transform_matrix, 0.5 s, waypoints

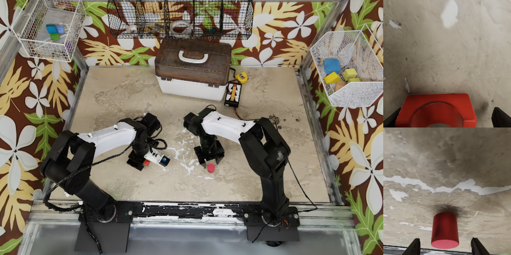R 189 -85 41, -30 -12 -95, 34 -94 1, 52. L 214 183 21, -4 2 -100, -90 43 5, 84. Camera -134 -34 925, 48 3 -87, 2 -100 -2
right matrix: 0.890 0.342 -0.302 0.189 0.321 -0.940 -0.119 -0.085 -0.324 0.009 -0.946 0.041; gripper: 0.052
left matrix: -0.427 -0.903 -0.040 0.214 -0.904 0.427 0.024 0.183 -0.004 0.046 -0.999 0.021; gripper: 0.084

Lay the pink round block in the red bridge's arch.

right matrix: 0.892 0.339 -0.298 0.189 0.320 -0.941 -0.112 -0.084 -0.318 0.005 -0.948 0.023; gripper: 0.053
left matrix: -0.427 -0.904 -0.007 0.223 -0.904 0.427 0.011 0.178 -0.007 0.011 -1.000 0.023; gripper: 0.085
